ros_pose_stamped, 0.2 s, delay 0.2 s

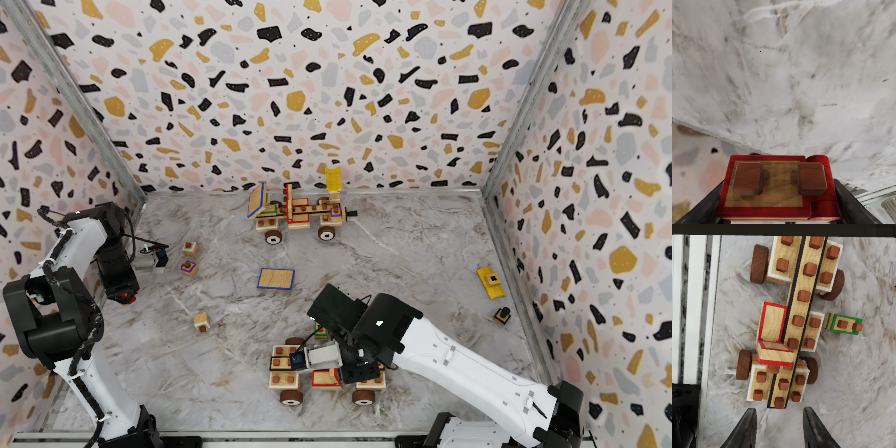R 133 -104 187, 14 21 -97, 96 20 18, 34. L 344 451 101, -11 23 -97, -84 -55 -4, 63. Camera -118 -107 907, 63 2 -77, 0 -100 -3
right_pose: {position: {x: 0.1332, y: -0.1041, z: 0.1874}, orientation: {x: -0.621, y: -0.773, z: -0.127, w: 0.012}}
right_gripper: {position: 0.0340}
left_pose: {position: {x: 0.3437, y: 0.4508, z: 0.1008}, orientation: {x: -0.873, y: 0.470, z: 0.106, w: 0.077}}
left_gripper: {position: 0.0630}

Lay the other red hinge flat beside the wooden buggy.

right_pose: {position: {x: 0.1331, y: -0.1040, z: 0.1874}, orientation: {x: -0.621, y: -0.773, z: -0.128, w: 0.013}}
right_gripper: {position: 0.0347}
left_pose: {position: {x: 0.4133, y: 0.3114, z: 0.0863}, orientation: {x: -0.843, y: 0.529, z: -0.092, w: -0.024}}
left_gripper: {position: 0.0221}
